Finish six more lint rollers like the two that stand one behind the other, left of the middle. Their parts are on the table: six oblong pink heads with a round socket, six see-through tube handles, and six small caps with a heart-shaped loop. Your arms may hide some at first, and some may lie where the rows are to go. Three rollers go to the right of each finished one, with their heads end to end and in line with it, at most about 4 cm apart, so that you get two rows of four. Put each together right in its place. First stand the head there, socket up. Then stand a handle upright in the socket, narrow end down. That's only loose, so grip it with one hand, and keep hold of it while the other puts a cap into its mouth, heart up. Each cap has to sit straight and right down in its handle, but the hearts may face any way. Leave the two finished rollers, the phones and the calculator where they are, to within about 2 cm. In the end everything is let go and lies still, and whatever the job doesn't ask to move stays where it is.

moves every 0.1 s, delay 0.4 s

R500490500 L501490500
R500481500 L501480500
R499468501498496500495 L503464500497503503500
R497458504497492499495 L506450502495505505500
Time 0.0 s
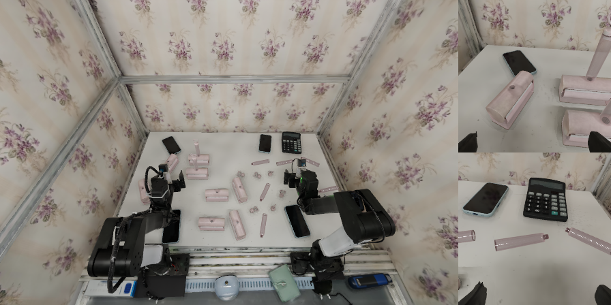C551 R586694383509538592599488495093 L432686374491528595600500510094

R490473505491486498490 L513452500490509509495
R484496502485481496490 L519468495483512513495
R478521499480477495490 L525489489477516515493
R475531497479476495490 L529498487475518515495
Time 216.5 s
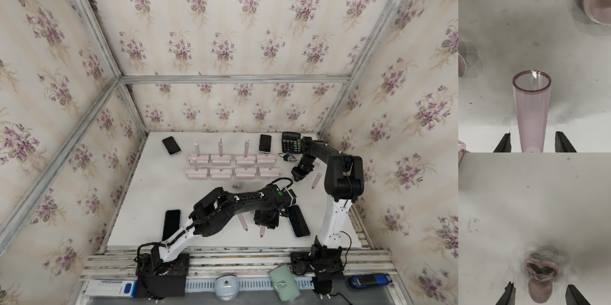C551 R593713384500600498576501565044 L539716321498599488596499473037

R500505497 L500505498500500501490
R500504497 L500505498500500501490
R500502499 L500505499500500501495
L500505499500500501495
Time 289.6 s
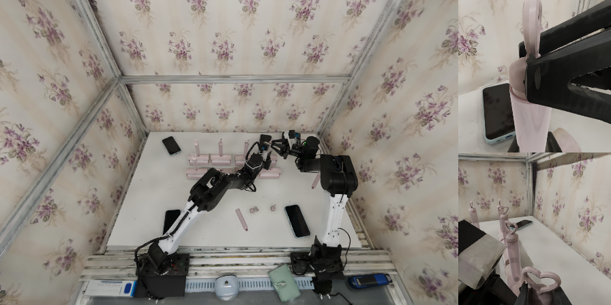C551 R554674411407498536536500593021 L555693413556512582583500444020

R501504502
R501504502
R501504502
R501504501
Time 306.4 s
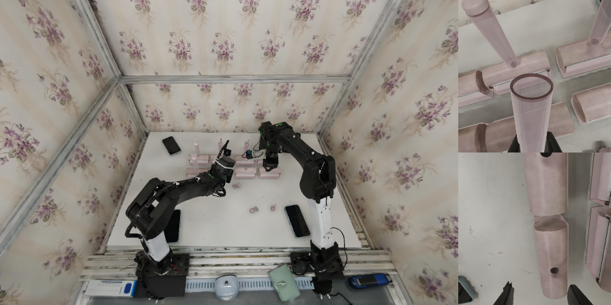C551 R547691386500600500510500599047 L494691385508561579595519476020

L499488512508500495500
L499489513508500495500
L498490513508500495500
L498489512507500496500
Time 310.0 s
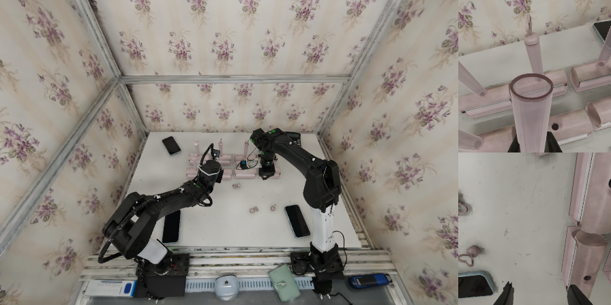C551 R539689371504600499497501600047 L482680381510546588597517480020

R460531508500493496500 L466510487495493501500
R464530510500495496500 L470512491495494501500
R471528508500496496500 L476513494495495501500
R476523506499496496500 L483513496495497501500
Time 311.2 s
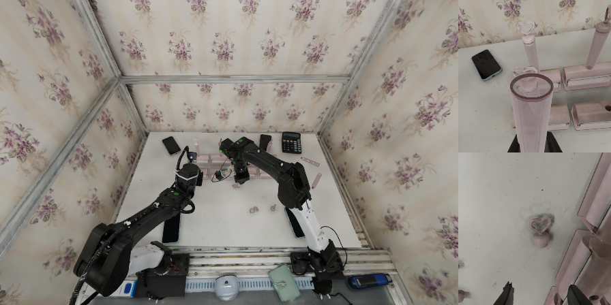C551 R513698372508600504479498598047 L460675374496546589599516496020

R490519499498498497500 L499510497497501501500
R493518497497498497500 L499507498
R495517496497498497500 L500505499
R495516496497498497500 L500502500
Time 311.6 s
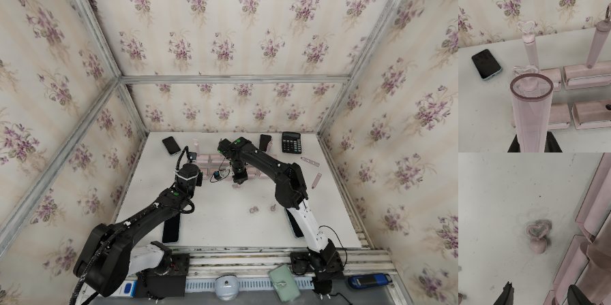C551 R511699372509600504478498598047 L460676373496547588599516496020

R496516497498498497500
R495517497498498497500
R497515496498499497500
R497510498
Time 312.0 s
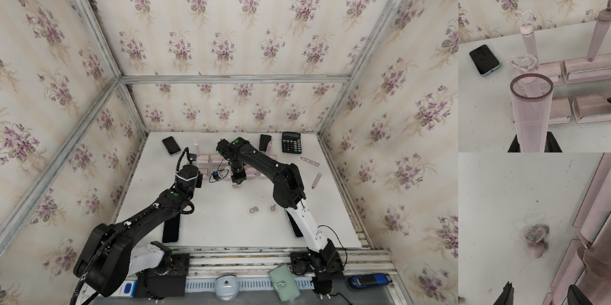C551 R510700373509599504478498597047 L460678373497549587598517494020

R498502500
R499497502
R500497501
hold
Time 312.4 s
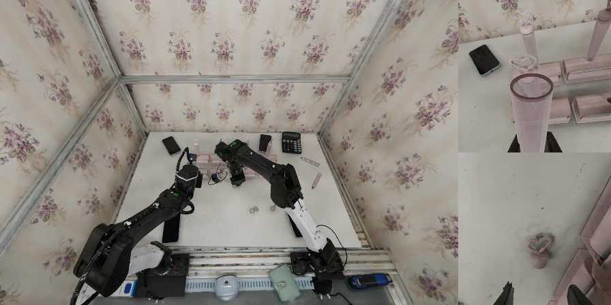C551 R509704372512599502476501597047 L460678373497549587598517494020

hold
hold
hold
hold
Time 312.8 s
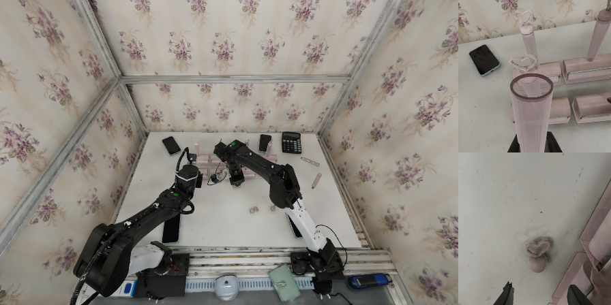C551 R509704372512599503476500597047 L460678373497549587598517494020

R503509501
R506518502
R506526503
R503526506
R498518509503500504500
R497513510504500504500
R497505511504500504495
R498502509503500503495
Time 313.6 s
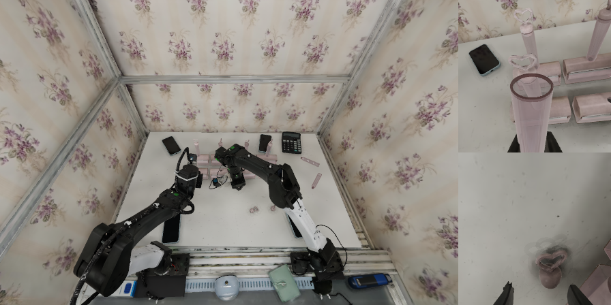C551 R511711370515599499477505597047 L460678373497549587598517494020

R499499508502500503491
R500499507502500502494
R501498506
R501498506
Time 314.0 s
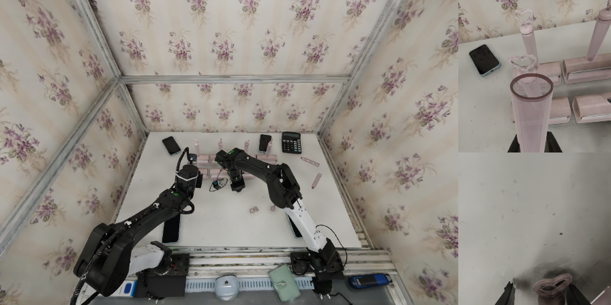C551 R511716370514599500477503597044 L460678373497549587598517494020

R501498505
R500498504
R500497502501499501495
R499497500500499501495
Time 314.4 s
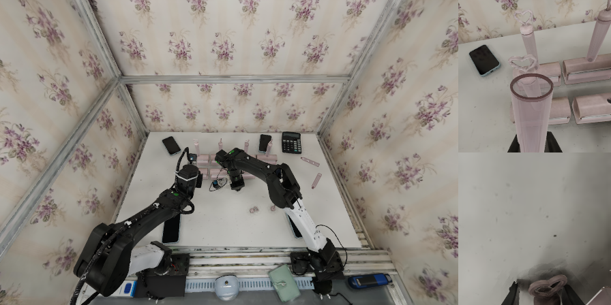C551 R510716371513599501477502597037 L460678373497549587598517494020

R499497500500499500494
R499496500
R500496500
R499496500
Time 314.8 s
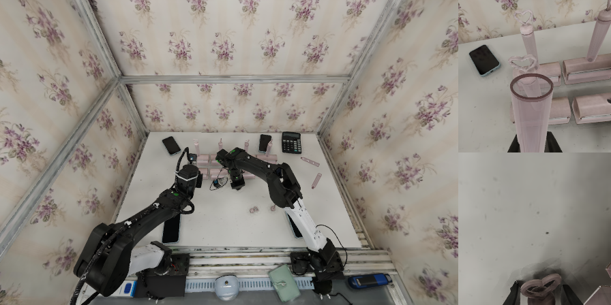C551 R511717372513599502477501597034 L460678373497549587598517494020

R499496500
R499497500
R499497500501500501495
R499498500500500501495
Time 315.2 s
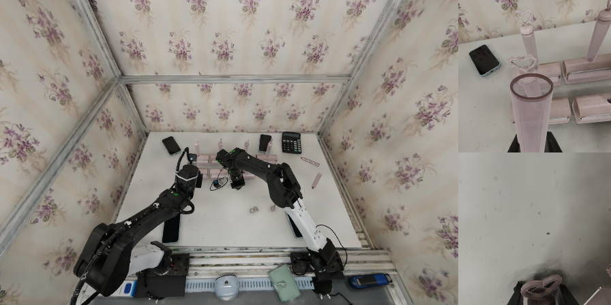C551 R511717372513599502476501597030 L460678373497549587598517494020

R500498500500500500490
R500498500500500500490
R500498500501500500490
R499499500501500501490
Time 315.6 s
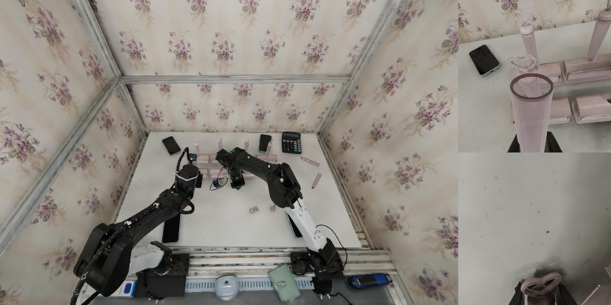C551 R511716372513599502476501597027 L460678373497549587598517494020

R499499500501500501495
R499500500500500501495
R500502500500500500495
R500504499500500500505
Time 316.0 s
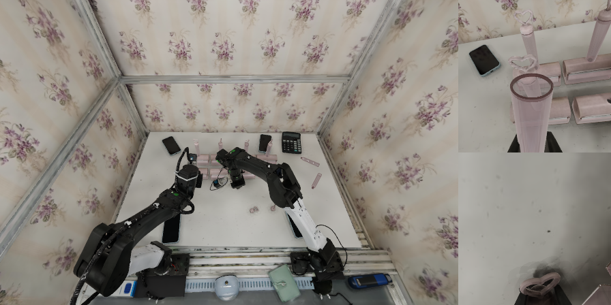C551 R511716372513599502476501597021 L460678373497549587598517494020

R500504499
R500503499
R499485501
R500470501
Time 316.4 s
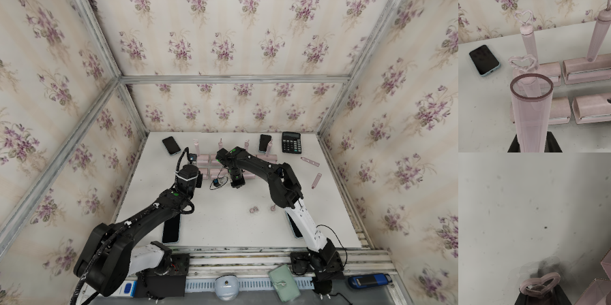C551 R511715372512599503476500597021 L460678373497549587598517494020

R500463500
R500466498500502505500
R502472493499503509500
R503482487499505514500
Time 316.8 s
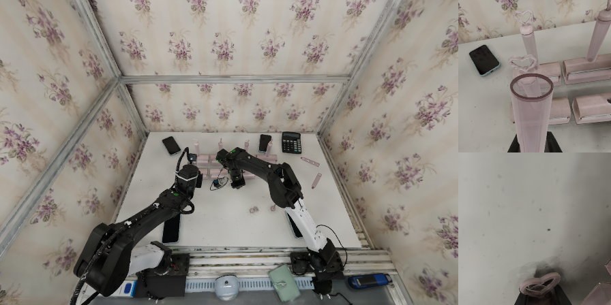C551 R511715372512599502476501597021 L460678373497549587598517494020

R501490485499507519500
R495497484500509523500
R488500487502510527500
R484502490503511530500
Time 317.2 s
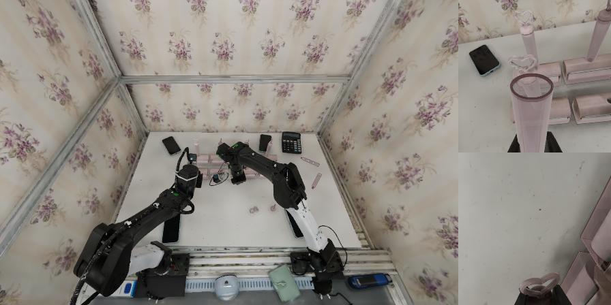C551 R511705372508600504477497597021 L460678373497549587598517494020

R482501493503511531500
R479497500504512532500
R478493505504512533500
R478489509504511533500
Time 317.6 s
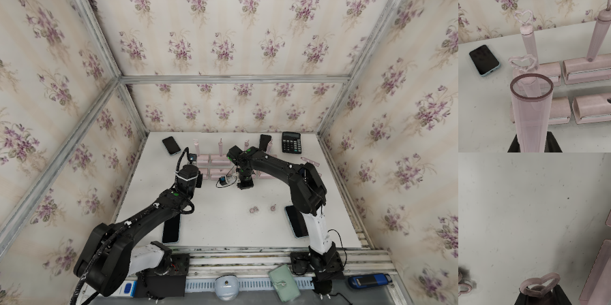C551 R516704363492600503484496599021 L460678373497549587598517494020

R478485510504511533500
R478482510504510533500 L510500498500502500500
R479480509504510533500 L519500495500504500500
R480479508504509532500 L532500501501506500500
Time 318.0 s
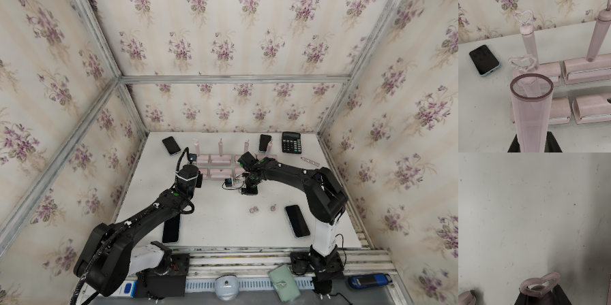C551 R516705359469595507497491600021 L460678373497549587598517494020

R481478508504509531500 L542498507501508500500
R481479508504507527500 L536496510502506499500
R482479508504506525500 L538486514505506497500
R483479508504505525500 L542480517507506496500
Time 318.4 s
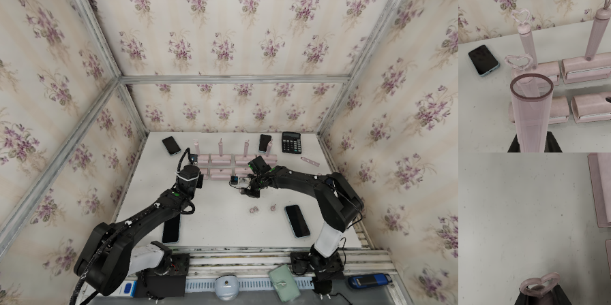C551 R516703359449585515510489599021 L462679372498549587598518493020

R485479506504505525500 L546481518506507496500
R486478505504506526500 L542482527506506496500
R486476505505506527500 L535481534505504497500
R487474507505505525500 L528481535505503497500
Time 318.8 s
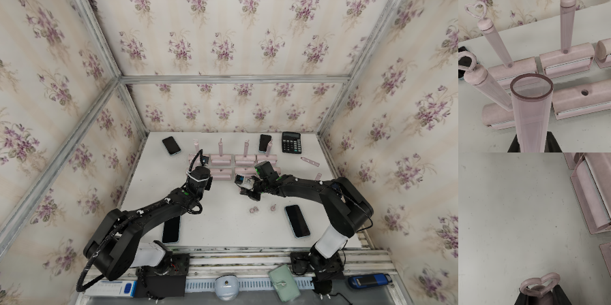C551 R515702358435573521520490597021 L472683373503552586597521484020

R486471507506506527500 L523484536504503497500
R486469506506506527500 L518488534503504497500
R487472504506504525500 L514491529502503497500
R487472505506504524500 L514497520500503497500
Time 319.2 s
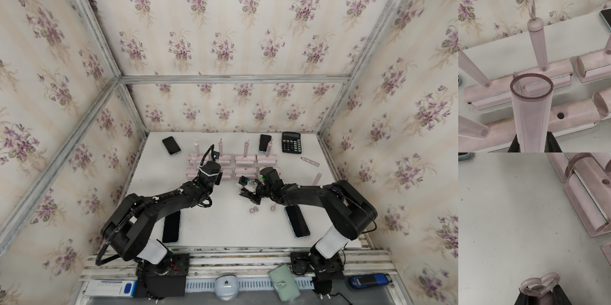C551 R515702356426561527529493596021 L483682381507550586596520480020

R488474505506504523500 L517501511500504497500
R490480504505503520500 L517501507500504496500
R491483503504502518500 L516501504501504496500
R491482503504502516500 L516498503502503496500
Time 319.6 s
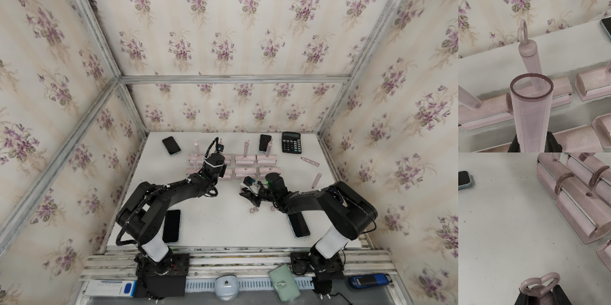C551 R515698356418547534537497593021 L486682390508549587596520480020

R491483502504501515500 L516497501502503496500
R492486501504501513500 L514498501502502497500
R493488501503501511500 L514500499501502497500
R493489500503501510500 L513503498501502497500
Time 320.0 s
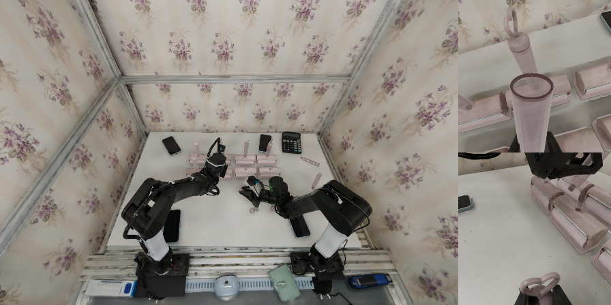C551 R515696356415534539542500591021 L488686392508551586596520479020

R494489501503501509500 L512504498501502497500
R494492501503501508500 L510504498501501497500
R495494501502500506500 L509503498
R495494501502500505500 L508501498
